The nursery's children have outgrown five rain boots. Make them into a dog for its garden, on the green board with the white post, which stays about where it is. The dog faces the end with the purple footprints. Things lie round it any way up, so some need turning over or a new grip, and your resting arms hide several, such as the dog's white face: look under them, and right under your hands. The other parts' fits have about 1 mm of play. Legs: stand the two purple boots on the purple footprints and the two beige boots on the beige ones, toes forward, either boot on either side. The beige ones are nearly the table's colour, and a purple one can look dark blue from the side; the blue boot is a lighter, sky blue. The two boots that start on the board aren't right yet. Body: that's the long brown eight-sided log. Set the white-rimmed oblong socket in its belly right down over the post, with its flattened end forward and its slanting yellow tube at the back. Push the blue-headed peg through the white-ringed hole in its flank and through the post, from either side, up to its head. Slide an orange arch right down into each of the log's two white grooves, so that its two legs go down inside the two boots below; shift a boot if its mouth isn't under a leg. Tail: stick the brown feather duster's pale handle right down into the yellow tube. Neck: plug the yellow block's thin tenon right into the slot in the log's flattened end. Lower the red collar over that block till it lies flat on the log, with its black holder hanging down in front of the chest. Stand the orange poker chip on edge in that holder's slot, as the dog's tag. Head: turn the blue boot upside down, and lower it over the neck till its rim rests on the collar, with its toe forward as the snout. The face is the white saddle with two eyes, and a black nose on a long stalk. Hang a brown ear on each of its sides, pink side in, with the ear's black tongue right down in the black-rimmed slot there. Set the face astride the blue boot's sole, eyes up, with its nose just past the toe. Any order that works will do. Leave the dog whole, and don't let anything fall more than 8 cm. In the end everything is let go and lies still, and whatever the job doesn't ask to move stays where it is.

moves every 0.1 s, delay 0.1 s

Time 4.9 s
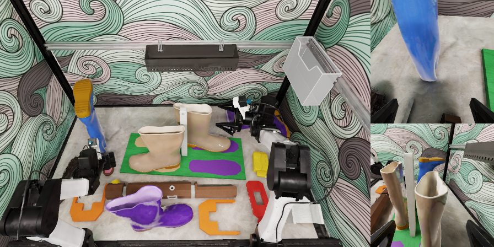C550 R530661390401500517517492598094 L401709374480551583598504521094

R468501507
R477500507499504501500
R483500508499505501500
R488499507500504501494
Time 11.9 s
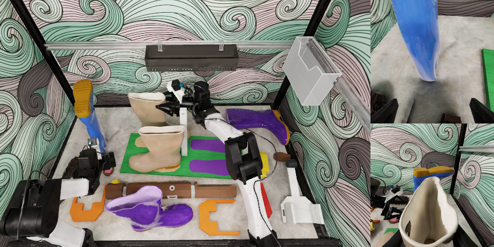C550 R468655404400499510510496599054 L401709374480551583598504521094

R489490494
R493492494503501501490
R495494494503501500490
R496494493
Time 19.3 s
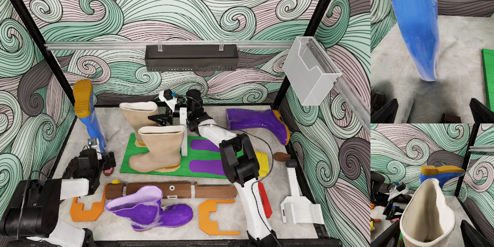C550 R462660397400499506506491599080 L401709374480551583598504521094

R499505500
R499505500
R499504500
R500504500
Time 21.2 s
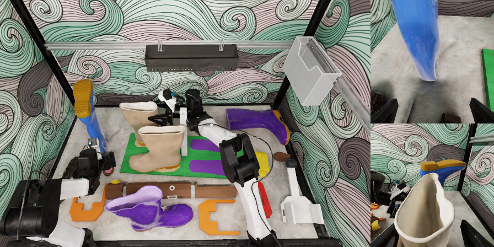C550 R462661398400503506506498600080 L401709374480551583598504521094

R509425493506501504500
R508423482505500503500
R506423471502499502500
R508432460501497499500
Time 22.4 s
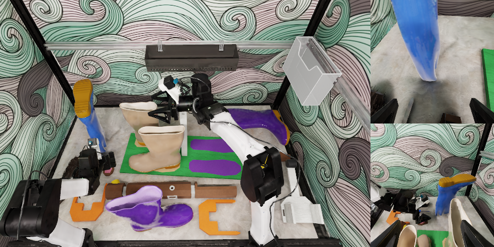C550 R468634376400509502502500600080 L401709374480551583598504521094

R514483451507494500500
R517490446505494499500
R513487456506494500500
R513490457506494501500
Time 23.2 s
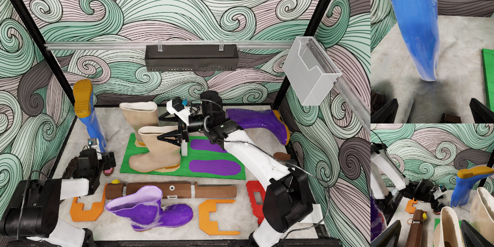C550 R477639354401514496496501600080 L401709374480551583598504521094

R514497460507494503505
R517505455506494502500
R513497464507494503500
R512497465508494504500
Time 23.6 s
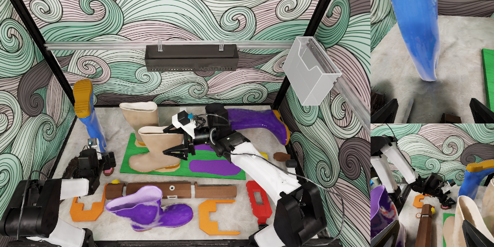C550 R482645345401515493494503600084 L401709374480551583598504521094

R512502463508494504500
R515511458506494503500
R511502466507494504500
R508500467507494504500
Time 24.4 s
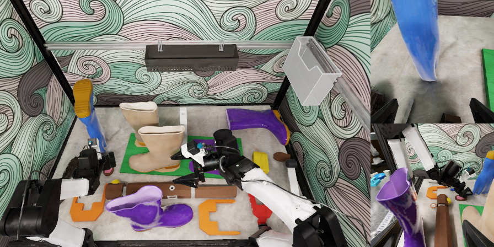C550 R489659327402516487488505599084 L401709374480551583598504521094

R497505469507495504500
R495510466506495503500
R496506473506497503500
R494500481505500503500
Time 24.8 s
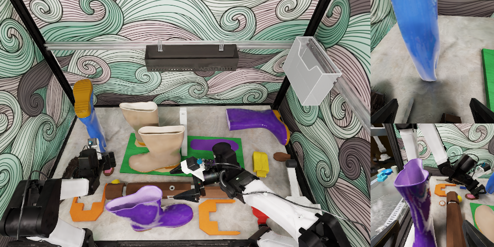C550 R488666317403516482482504598084 L401709374480551583598504521094

R492497486505502504500
R491494488505502504500
R492493491505502504500
R494491494504502504500
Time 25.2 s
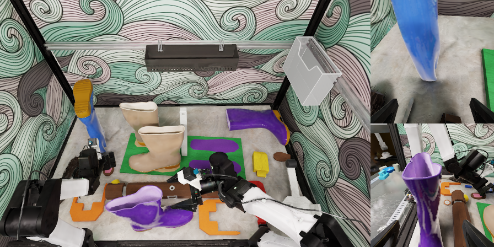C550 R486670312403517481481503598084 L401709374480551583598504521094

R495491495504502504500
R495491494504502503500
R495492493504502503500
R496492493503502503500
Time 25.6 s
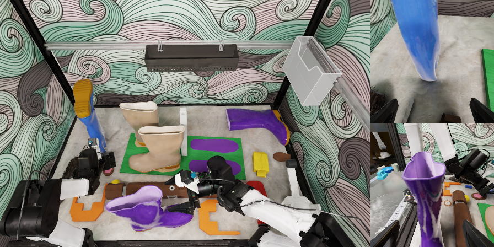C550 R484671310403517482483503598084 L401709374480551583598504521094

R498491495503502504500
R499489497504501504500
R500487498504501504500
R500486498504500504500
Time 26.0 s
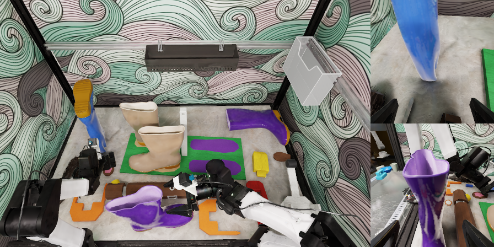C550 R483672309403517484484504599084 L401709374480551583598504521094

R500486498504500504500
R500486497504500504500
R500488498503500504500
R500492499502500502500
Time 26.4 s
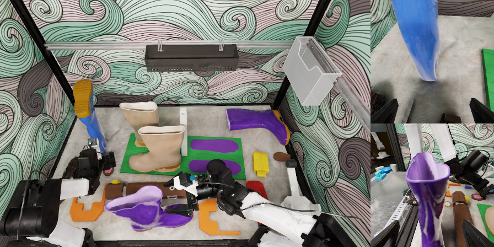C550 R483670309402516484484501599084 L401709374480551583598504521094

R500497500
hold
hold
R486501498
R473503495501499500500
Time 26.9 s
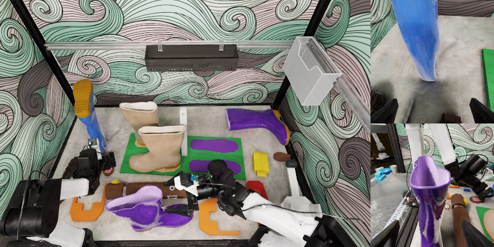C550 R483669308402514484484500599084 L401709374480551583598504521094

R467503496
R469500502
R474495505502503502500
R477494505502503503500
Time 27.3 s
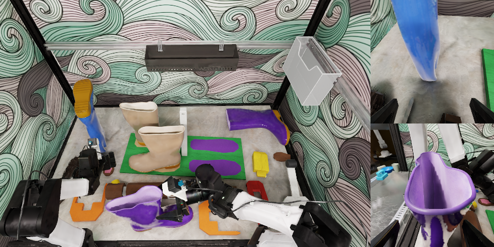C550 R474672305403517481481501598084 L401709374480551583598504521094

R483495505502503502500
R489496505501502502500
R492495506501502502492
R492496505501501502492
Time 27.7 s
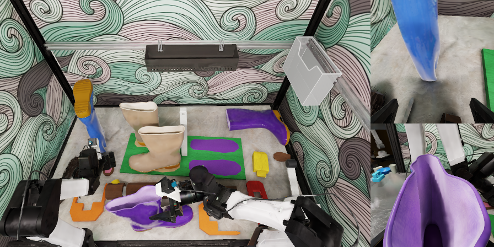C550 R470672305403516483482500598083 L401709374480551583598504521094

R493496504501501501487
R495497503501501501491
R496496503501501501495
R496497503
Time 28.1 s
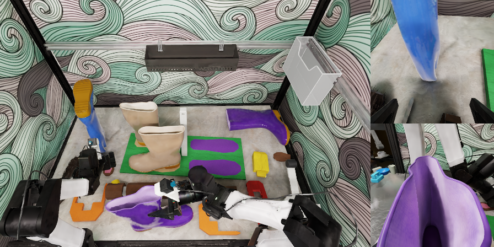C550 R469672305403516483483499599069 L401709374480551583598504521094

R497497503
R497498503
R498499502500500501482
R499500501500500500482
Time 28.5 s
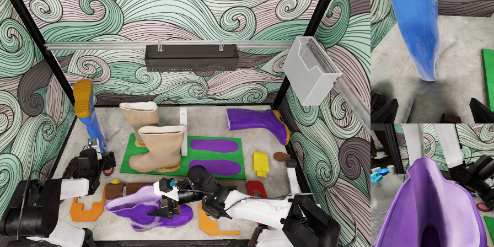C550 R468671305402515484483499599065 L401709374480551583598504521094

R500500500500500500490
R500500500500499500495
R500500500500499500495
R500500500500499500495
R500500499500499500460
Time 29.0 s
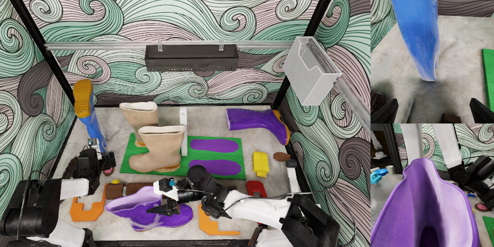C550 R468671306402515484484498599056 L401709374480551583598504521094

hold
hold
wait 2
R500487499
R500475499
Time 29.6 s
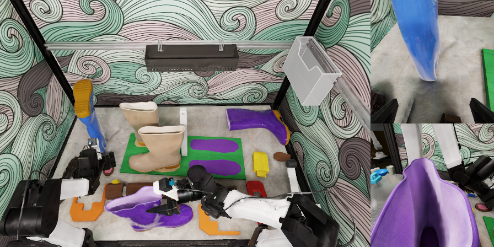C550 R468671306402515484484499599056 L401709374480551583598504521094

R501463499
R503452498
R504455497503500505490
R503458496505499508490
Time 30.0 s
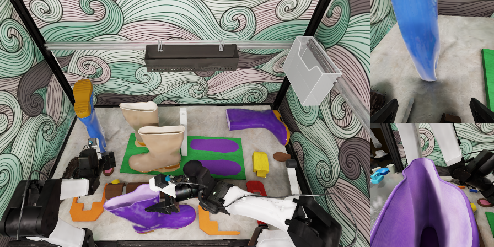C550 R467668306404522483484505599056 L401709374480551583598504521094

R502466497506499509490
R502470498506500509490
R501468498506500510490
R501466498507500510490
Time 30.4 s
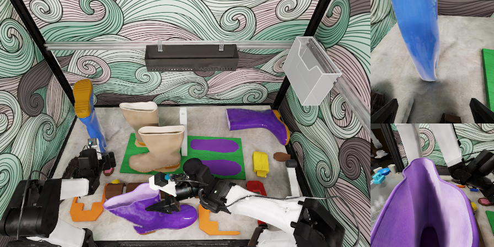C550 R468667306404523483484506599056 L401709374480551583598504521094

R500468499507500510490
R499473500506500509490
R498482501504500506490
R499491501502500503490
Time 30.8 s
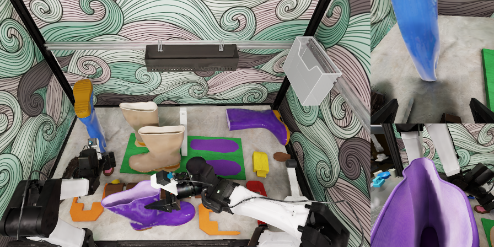C550 R468660306403517484484500599056 L401709374480551583598504521094

R499497500
hold
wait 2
R510491509499500500490
R521481518497501499490
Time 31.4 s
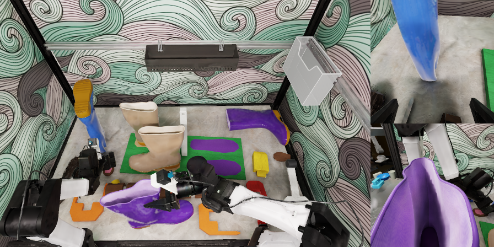C550 R468659306403516484484499599056 L401709374480551583598504521094

R530476524497502498490
R535478527497503496490
R535487521496501494490
R524503510495499492490
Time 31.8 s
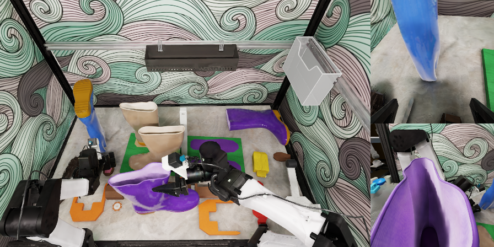C550 R476647315401512490489497599056 L401709374480551583598504521094

R525511510494498491490
R529513513494499491490
R535509518494500492490
R527508513495500494490
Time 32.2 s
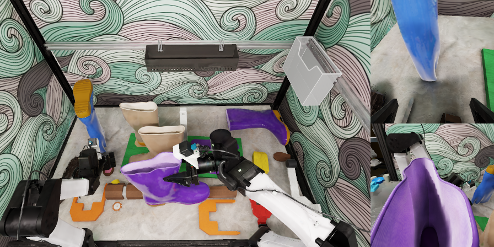C550 R485644322402516492492499600056 L401709374480551583598504521094

R527509510495499495490
R529512510494498495490
R535512515492499495490
R527513511493499495490
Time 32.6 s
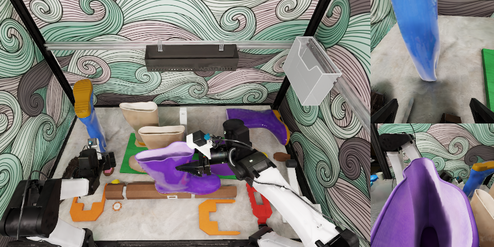C550 R494642329402517498498496600056 L401709374480551583598504521094

R526516510492499496490
R528518509490498497490
R534516513488499499490
R525515508489499499490
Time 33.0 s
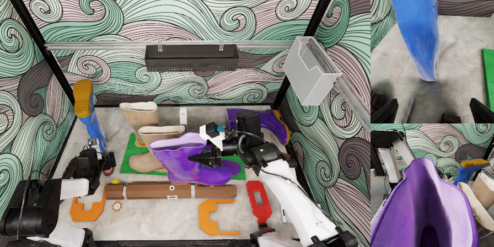C550 R503641337402520505504494600056 L401709374480551583598504521094

R525514506490498501490
R526512505489498503490
R531510509488499504490
R534509514489502505490
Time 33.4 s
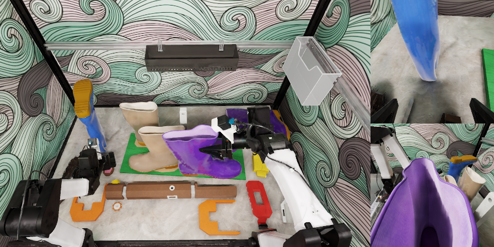C550 R513641345403522511510492599056 L401709374480551583598504521094

R532508513489501507490
R531507512488501509490
R519506502487498509490
R516507505488498510490
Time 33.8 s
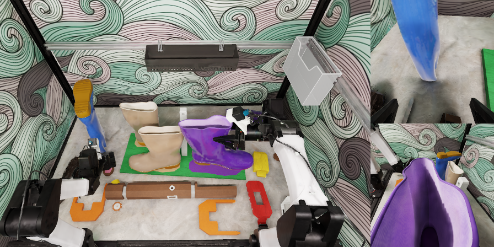C550 R525642355405523520518490598056 L401709374480551583598504521094

R515507509487497511490
R519507518487498513490
R516506512487499512490
R512510511488499512490
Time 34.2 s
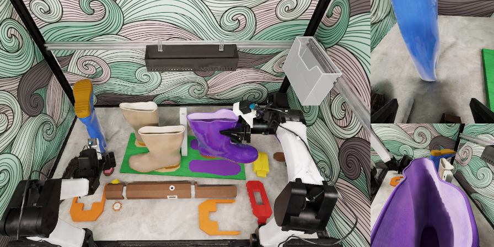C550 R531644364405523522520489597056 L401709374480551583598504521094

R508510512487498513490
R510512522487498514490
R507511515487498513490
R506514516487497513490
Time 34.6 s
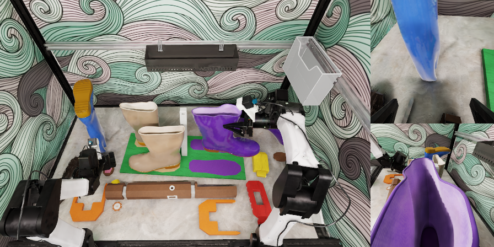C550 R535647373405523523520488597056 L401709374480551583598504521094

R503513517486497513490
R502515524487496514490
R500513514487497514490
R494515512486496514490
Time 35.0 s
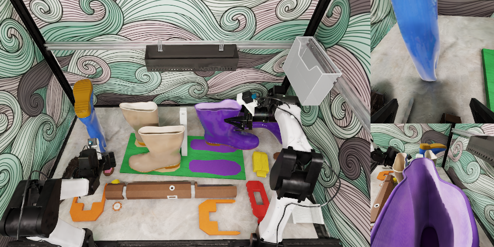C550 R537652384405523522519486597056 L401709374480551583598504521094

R489513510485495514490
R487513513485494514490
R486514511485494514490
R488511501484495514490
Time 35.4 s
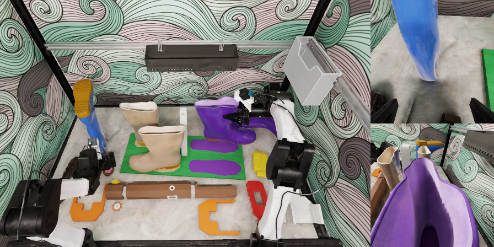C550 R537657393405523520517485597056 L401709374480551583598504521094

R488509494484495514490
R487506492484496513490
R486506492485495513490
R486507492485495513490
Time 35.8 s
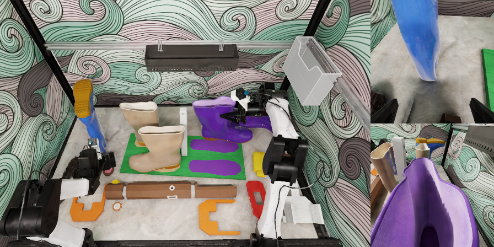C550 R534660396404523518515485598056 L401709374480551583598504521094

R488509493484496513490
R489510492483496513490
R490509492484496513490
R489510492484496513490
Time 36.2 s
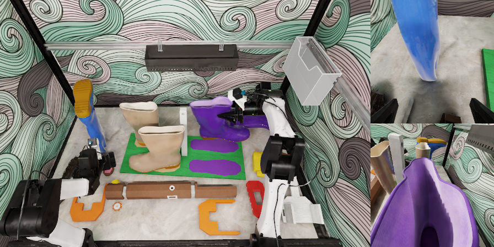C550 R532661397404523516513484598056 L401709374480551583598504521094

R491508490483496513490
R492504488483497513490
R494502487484497513490
R494502486484497513490
